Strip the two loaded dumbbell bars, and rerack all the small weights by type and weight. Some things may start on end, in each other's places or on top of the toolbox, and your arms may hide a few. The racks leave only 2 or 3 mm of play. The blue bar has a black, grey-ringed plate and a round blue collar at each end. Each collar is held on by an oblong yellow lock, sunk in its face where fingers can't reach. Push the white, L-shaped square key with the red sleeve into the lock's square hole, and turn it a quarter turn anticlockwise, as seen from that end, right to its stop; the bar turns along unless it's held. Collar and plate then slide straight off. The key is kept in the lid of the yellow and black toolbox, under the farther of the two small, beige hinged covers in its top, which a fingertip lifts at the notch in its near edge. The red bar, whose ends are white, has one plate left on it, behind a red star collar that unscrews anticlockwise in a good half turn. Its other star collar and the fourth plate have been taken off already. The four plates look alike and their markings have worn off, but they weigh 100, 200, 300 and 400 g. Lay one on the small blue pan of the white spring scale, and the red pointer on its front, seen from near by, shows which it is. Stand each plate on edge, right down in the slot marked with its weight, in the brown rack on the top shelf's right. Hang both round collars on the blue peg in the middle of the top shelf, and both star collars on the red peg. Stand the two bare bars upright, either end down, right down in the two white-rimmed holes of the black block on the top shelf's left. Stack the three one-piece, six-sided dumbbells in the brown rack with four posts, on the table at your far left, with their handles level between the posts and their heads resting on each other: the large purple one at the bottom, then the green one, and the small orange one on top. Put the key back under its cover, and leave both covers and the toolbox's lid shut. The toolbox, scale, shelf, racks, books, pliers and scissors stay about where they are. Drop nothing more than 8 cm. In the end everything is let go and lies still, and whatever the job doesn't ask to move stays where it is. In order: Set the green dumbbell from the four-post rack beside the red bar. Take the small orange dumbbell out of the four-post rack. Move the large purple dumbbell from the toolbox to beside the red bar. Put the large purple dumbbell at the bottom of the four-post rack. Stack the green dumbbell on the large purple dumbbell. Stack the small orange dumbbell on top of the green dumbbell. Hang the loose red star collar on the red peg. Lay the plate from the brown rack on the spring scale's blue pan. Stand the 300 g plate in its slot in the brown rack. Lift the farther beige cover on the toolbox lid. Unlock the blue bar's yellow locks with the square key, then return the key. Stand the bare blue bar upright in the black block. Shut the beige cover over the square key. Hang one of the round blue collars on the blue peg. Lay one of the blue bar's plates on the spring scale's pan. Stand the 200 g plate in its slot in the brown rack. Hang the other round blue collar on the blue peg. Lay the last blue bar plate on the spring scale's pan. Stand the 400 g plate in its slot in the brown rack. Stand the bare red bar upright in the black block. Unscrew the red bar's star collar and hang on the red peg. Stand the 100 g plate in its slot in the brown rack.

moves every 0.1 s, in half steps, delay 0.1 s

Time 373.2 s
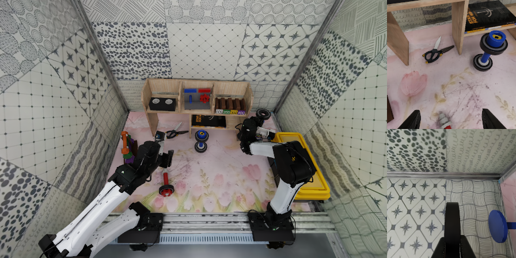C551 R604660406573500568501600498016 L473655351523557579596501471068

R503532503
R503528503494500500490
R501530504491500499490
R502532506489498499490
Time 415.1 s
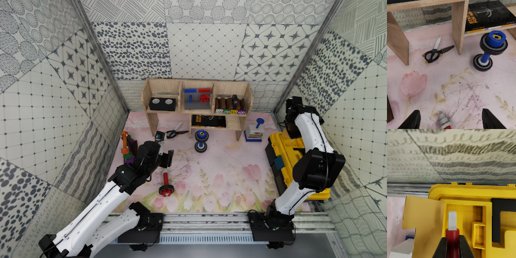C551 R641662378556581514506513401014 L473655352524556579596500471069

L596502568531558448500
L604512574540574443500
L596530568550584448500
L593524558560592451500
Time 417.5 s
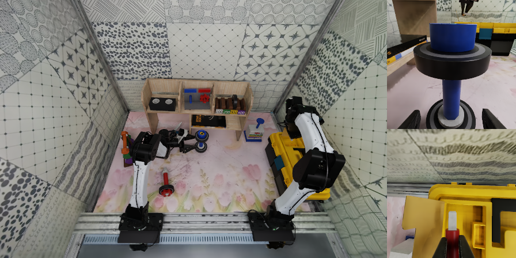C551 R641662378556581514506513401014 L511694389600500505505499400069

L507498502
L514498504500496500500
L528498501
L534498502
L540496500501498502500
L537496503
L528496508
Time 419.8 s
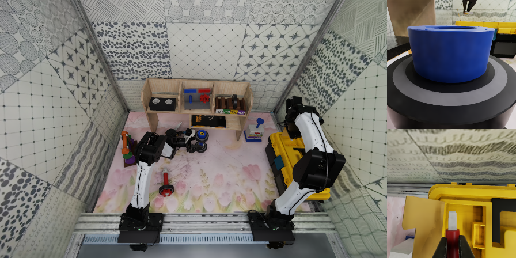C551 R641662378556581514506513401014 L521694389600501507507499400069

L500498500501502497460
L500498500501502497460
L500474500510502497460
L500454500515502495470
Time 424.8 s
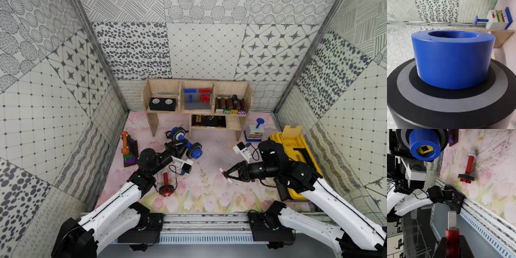C551 R536646316414551506551583521014 L500644354575498566503600500024

R467470483511476520490 L501484502508500498490
R480478490507484515490 L501486502507500496490
R484484490504488511490 L500486500505500496490
R486486490503488510490 L500488500505500496490
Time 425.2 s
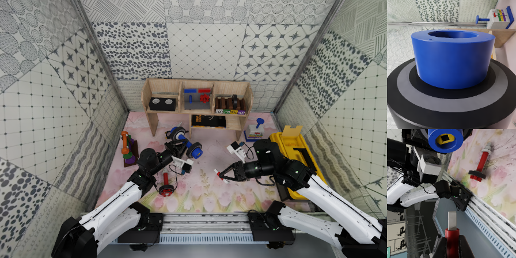C551 R532644314412547500545585527014 L500643354575497566503600501024

R487488492503488510490 L499490498
R489490493502490508490 L499492498
R492494496502494506490 L500492500
R495498497 L500494500
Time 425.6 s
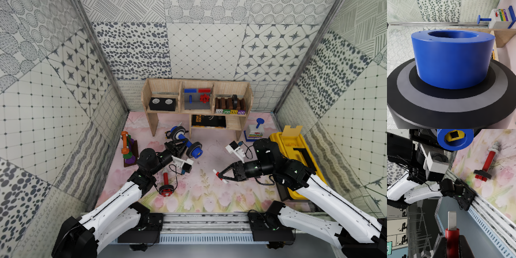C551 R531642313410543497541586530014 L500643354575496566504600502024

L500494500
R500506500 L500494500
R502508499 L500496500
R502508499 L500496500
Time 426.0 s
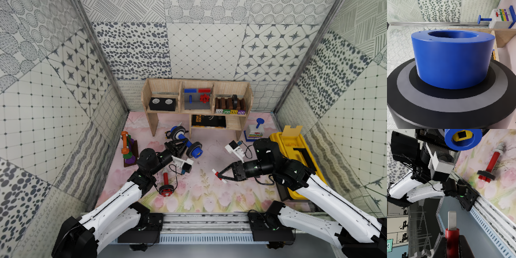C551 R530641313409542496538587532014 L500642354575495566504600502024

R503508501 L500496500
R503504501 L499496498
L499496498
L499494498
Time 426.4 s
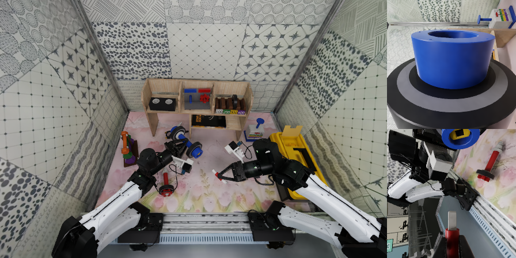C551 R530642313409542496539587531014 L500643354575496566504600502024

L499492498
L499490498
L499490498
R497498522506504494490 L499490498
R491494545513506489490 L499490498
R474488557516506484490 L499490498
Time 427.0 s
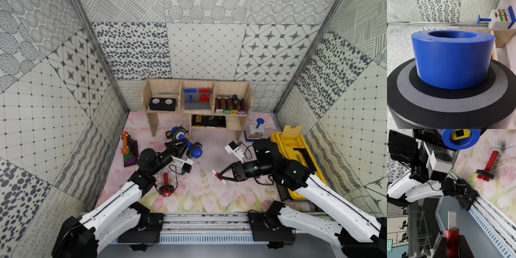C551 R530642313410543496540586532014 L500643354575496566504600502024

R462482559518502486490 L500490500
R461486548517502486490 L500490500
R471490533514500491490 L500490500
R476490524511500494490 L500490500
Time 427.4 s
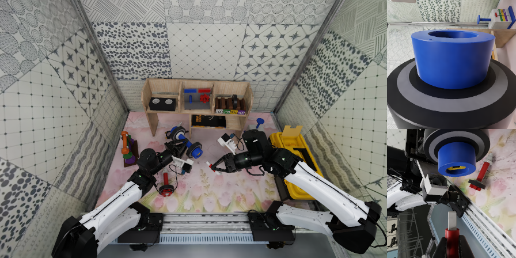C551 R524642322414551500547580536014 L500643354575496566504600502024

R481494525507500496490 L500490500
R480496523505500496490 L500492500
R482496521505500496490 L500492500
R483494518506500498490 L500492500
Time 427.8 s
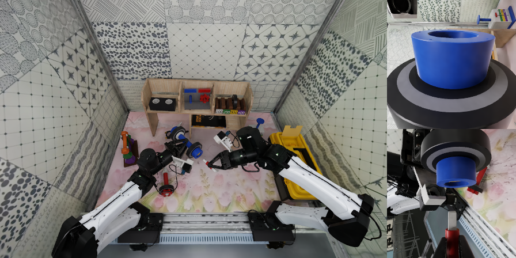C551 R521644325415553500549579537014 L500643354575496566504600502024

R486490515506500498490 L500490500
R486488515 L500490500
R487486519506500500490 L500490500
R489486518 L500492500
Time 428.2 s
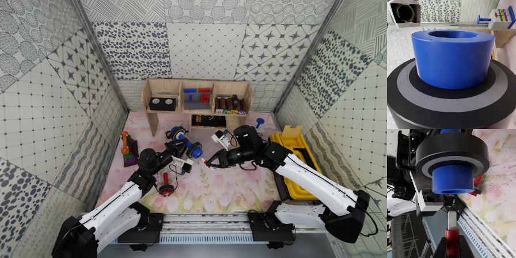C551 R520644327416554500550578537014 L500643354575496566504600502024

R492488513 L500490500
R493488511 L500492500
R495486510 L500492500
R495486510 L500492500
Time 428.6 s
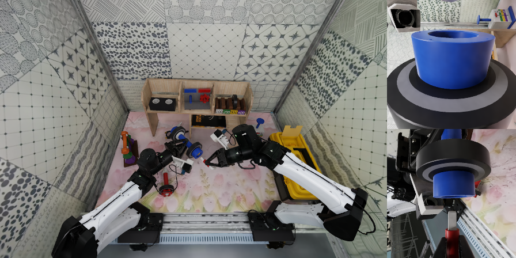C551 R519644328416554500550578537014 L500643354575496566504600502024

R495486510 L500492500
R495488510 L500492500
R496492508 L500490500
R499496504 L500492500
L498492501
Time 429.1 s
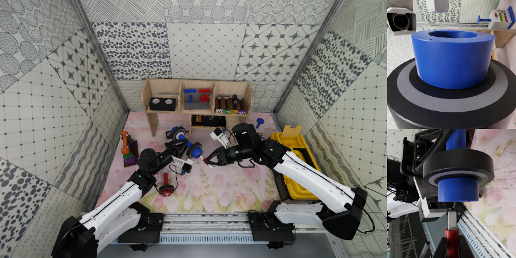C551 R519643329416554501550578539014 L501643354575496566504600502024

L498492501
L498492501
L498492501
L498492501
L498492501
L500492500
R499506503499502498490 L500492500
R497512505500504494490 L500492500
R494512508 L498492501
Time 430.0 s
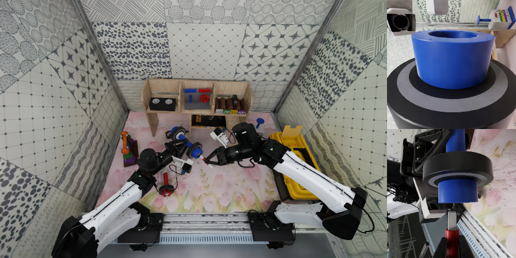C551 R519643329416554502551577539014 L501643354575496566504600502024

R494508508 L500492500
R493504511 L500492500
R491500511 L499492498
R493500511 L500492500
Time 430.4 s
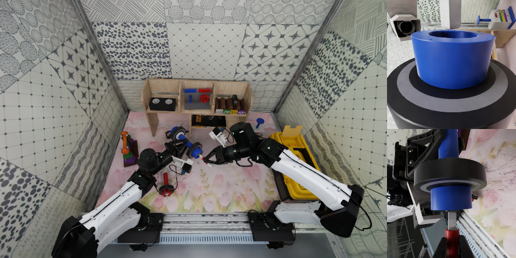C551 R518644331417556503553576538014 L501643354575496566504600502024

R493498511 L500492500
R495498510 L500492500
R492496509 L500492500
R494498506 L500492500
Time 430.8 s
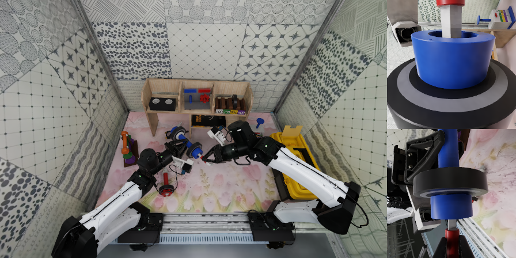C551 R517644332418557502553576538014 L501643354575496566504600502024

R495498504 L500492500
L500492500
L499492498
L499492498
L499492498
L499492498
L499492498
L499492498
R494498502505500496490 L499492498
R490500501510498491490 L499492498
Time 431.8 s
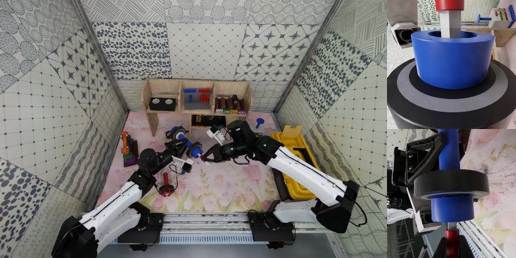C551 R516644333418557502553576538014 L500643354575496566504600502024

R491500505518498484490 L499492498
R495500504522500478490 L499492498
R498502501524500476490 L501494497
R499504503525500475490 L502494499
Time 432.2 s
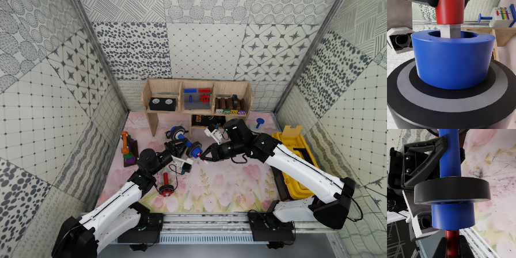C551 R515644334422562506558569543014 L500642354574495567504600502024

R499504503525498475490 L502496499
R499504503525498475490
R499504503519498481490 L502496499
R501504502513498487490 L504496499
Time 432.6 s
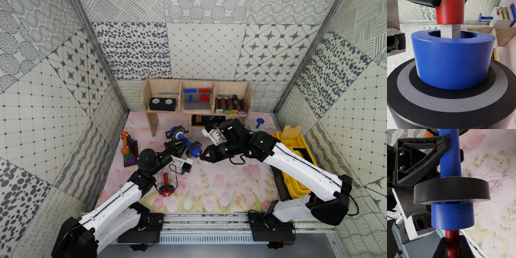C551 R515644334430570513566556551014 L500642354574495567504600502024

R501504504497500505490 L504496499
R502502506483502520490 L502496499
R498504501490500514490 L502496499
R494502496501500502490 L504498499
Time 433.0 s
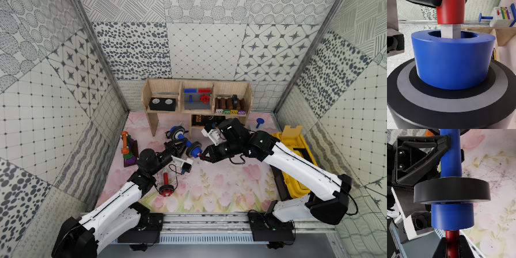C551 R515644334429570511564557551014 L500642355574495567504600502024

R496502495522500478490 L504496499
R497502499538502460490 L502496499
R501502502550500448490 L502496499
R499504503555498442490
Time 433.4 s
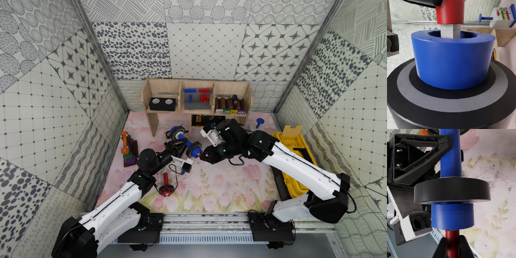C551 R515644334437576518570545555014 L500642354575495566504600503024

R499506504559496441490
R499506504561496440490
R499504504560494438490
R497504505560494438490
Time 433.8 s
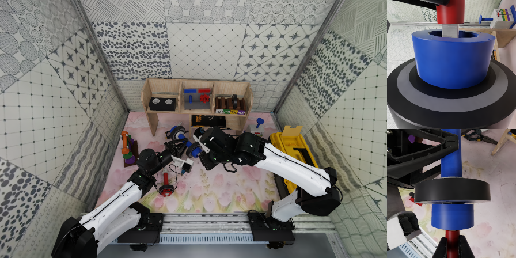C551 R515644334462583540577505564014 L500642354575495566505600503024

R497504505555496444490
R497502505551496450490
R495502504538496462490
R495502504529496472490
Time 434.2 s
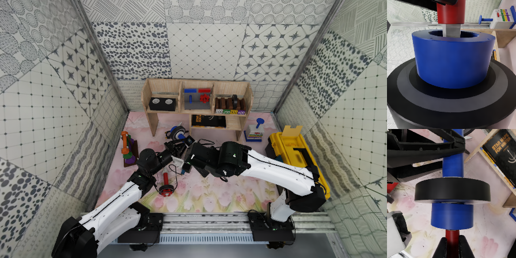C551 R515644334484578560571466562014 L500642354575495566505600503024

R494502502518496484490
R494500500512496492490
R491500499509498495490
R491500499507498496490
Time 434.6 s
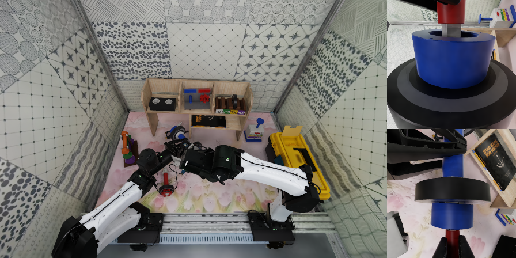C551 R515644334489575565567457560014 L500642354575495566504600503024

R493500498507498496490
R493500498506498498490
R493500498
R493502498
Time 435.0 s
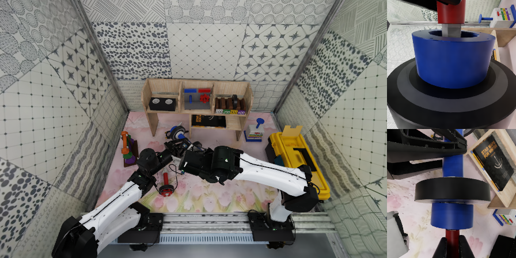C551 R515644334490574567566454560014 L500642354575495566504600503024

R493502498
R493504498
R493504498
R493504498
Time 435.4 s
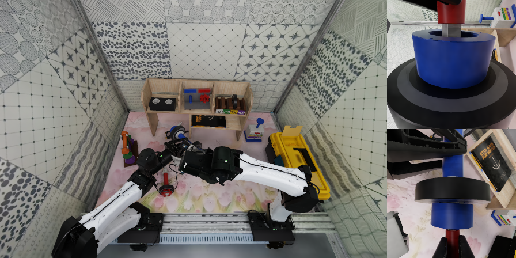C551 R515644334491573568565453559014 L500642354575494566505600503024

R493504498
R493504498
R493504498
R506504492487502513490
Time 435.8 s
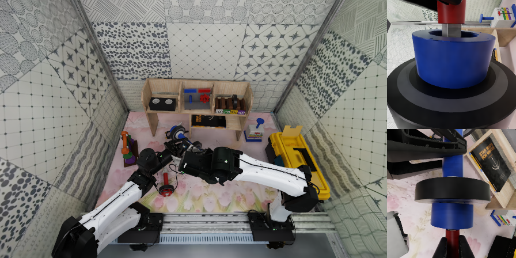C551 R515644334491572568565452559014 L500642355575494566505600503024

R521504487476504523490
R525498473475508519490
R527492460476512510490
R535488438475506512490
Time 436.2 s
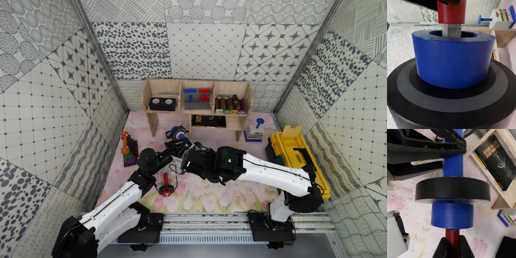C551 R516644333487575565570461560014 L501642354576495564504600503024

R543488419473500519490 L495498504
R529486421455492542490 L490502509500492500490
R512482427435484565490 L487502513500490500490
R504472454425488579490 L485502513500490500490
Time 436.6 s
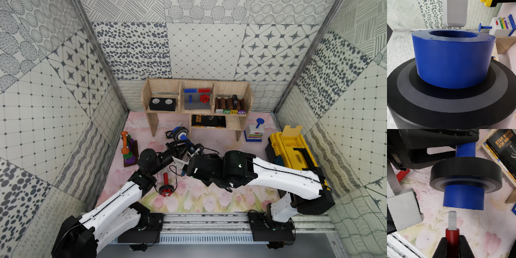C551 R516644322471581551572483568014 L502642353577494563505600503024

R508470474423492582490 L490502508500494500490
R507468477423490582490 L495502504
R503464472424486584490
R504460473424486584490 L501502497
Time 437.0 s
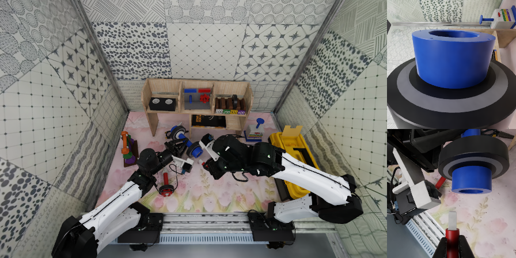C551 R518642324443577527570529565014 L501642354575494566505600503024

R504452473425486585490 L503502495
R507446475425486587490 L503502497
R509440476428486589490 L501502497
R518470479432492577490 L501502497
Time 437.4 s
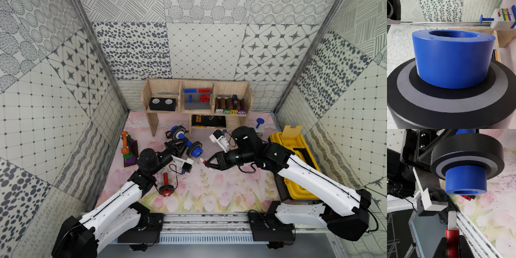C551 R519642326413550502546578543014 L500642354575494566505600503024

R527500485436498561490
R512500498448498546490
R494484513457496537490
R482462516473496528490
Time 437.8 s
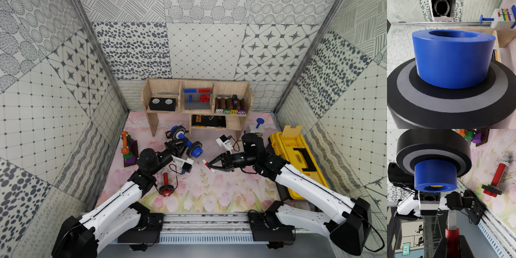C551 R520647327404526494525595517014 L501642354575494566505600503024

R486466515483496518490
R497476505489498510490
R506482500491498505490
R512488498492500501490
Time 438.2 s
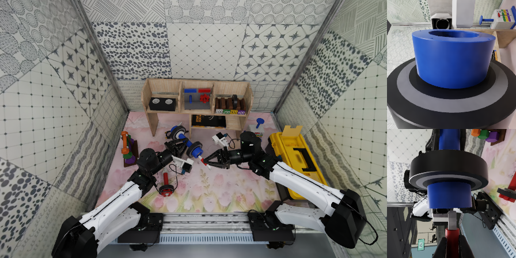C551 R517644329402519492517597515014 L501642354575494565505600503024

R512494498489500499490
R512496498489500497490
R512496498489500497490
R511496496491500497490
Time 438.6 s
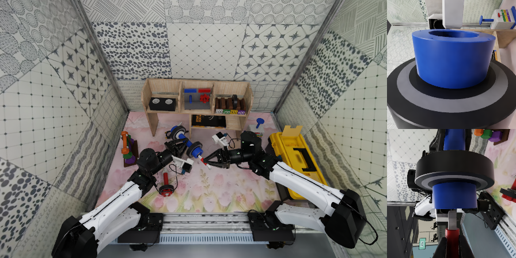C551 R517643329402518491516598514014 L501642354575494565505600503024

R510496497493500498490
R508492498
R503490497
R502488499
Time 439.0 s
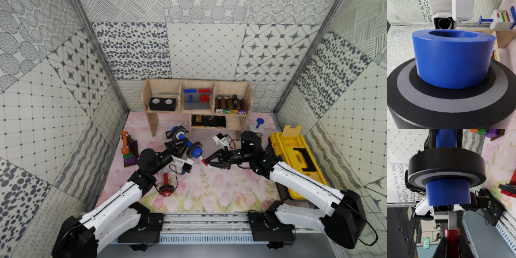C551 R518644329402519490518598509014 L501642354575495565505600503024

R500490500
R500494500
hold
hold
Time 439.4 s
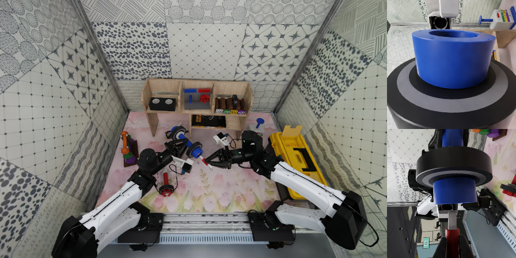C551 R518643329402518490517598510014 L501642354575495565505600503024

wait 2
R501502510
R501502516500502500490
R500502519
R493506517
R486508515
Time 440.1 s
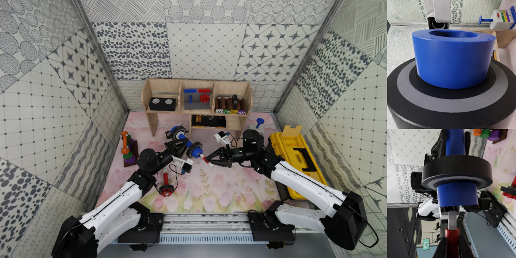C551 R519642330402518492517598510014 L501642354575495565505600503024

R483510514
R483506514
R487504513
R487504513
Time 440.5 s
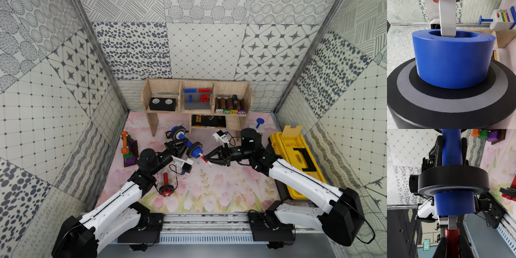C551 R518643332402518492517598509014 L501642354575495565505600503024

R490504509
R490506509
R492506507
R492506507
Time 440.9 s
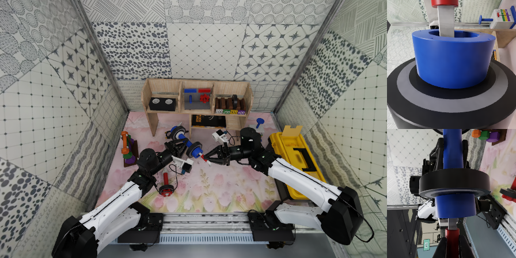C551 R517642333402518492517598509014 L500642354575495566505600503024

R492506507
R492506507
R494504506
R495502504 L503498497
R497502503 L504498494
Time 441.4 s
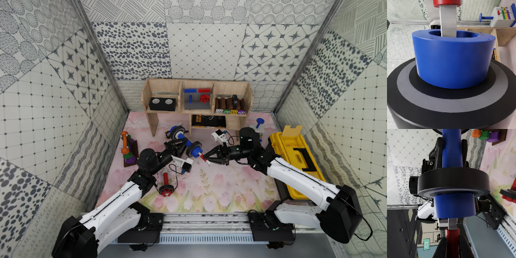C551 R517643333402518491517598510014 L500642355574495567505600503024

L503498497
L503498497
L503498497
L501498497
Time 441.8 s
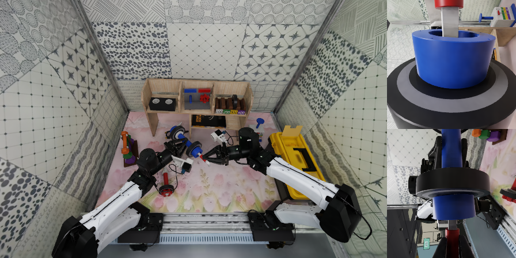C551 R516643333402518491517598510014 L500642355574495567505600503024

L501498497
R497500505506500494490 L501498497
R496498508511500488490 L501498497
R495500510517500482490 L501498497
R495502510524502477490
R496506508528502476490 L503504497
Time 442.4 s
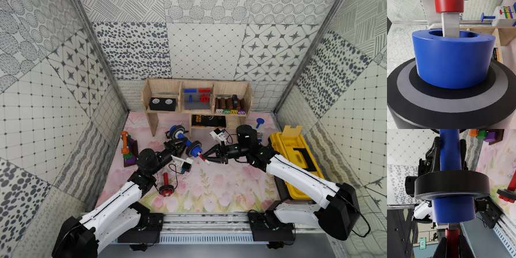C551 R515642334404525491524596514014 L500641355574493566506600505024

R500508506527502474490 L504506499
R503508503527500474490 L504508499
R503508503529500474490 L504508499
R503508503524500482490 L504508499
